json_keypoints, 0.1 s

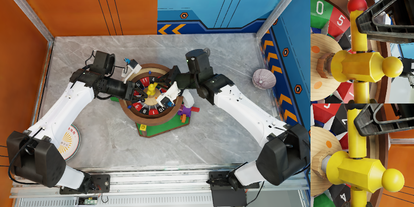R 364 -4 203, 27 80 -54, 34 44 83, 14. L 310 55 203, -6 -85 -53, -40 -46 79, 14. Camera 33 21 837, 36 -1 -93, -3 -100 0
{"right": {"points": [331.7, -100.3, 267.4, 358.3, -11.9, 189.0, 369.8, 3.0, 216.8]}, "left": {"points": [316.3, 156.6, 265.8, 302.8, 47.0, 216.0, 316.3, 62.7, 189.3]}}

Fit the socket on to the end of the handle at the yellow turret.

{"right": {"points": [320.9, -90.2, 266.0, 338.0, 5.7, 195.3, 344.6, 14.7, 211.9]}, "left": {"points": [316.1, 154.8, 268.0, 315.8, 46.4, 215.6, 324.9, 55.5, 200.4]}}
